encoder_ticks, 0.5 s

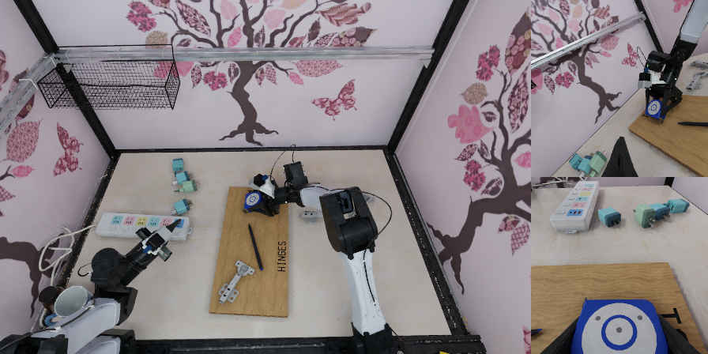R joints 17 134 89 -3 -56 -44, 462 -11 45, 10 90 -42, 99 -11 1, 64. L joints -4 62 7 61 37 26, 286 182 207, 75 -65 9, -53 -68 -51, 0. Camera -118 -52 883, 63 0 -77, -2 -100 -1
2244,3576,3058,2012,1410,1549,64,2000,2749,2130,2748,2463,2349,0

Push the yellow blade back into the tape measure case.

2244,3577,3058,2014,1410,1549,88,2000,2749,2130,2748,2463,2349,0
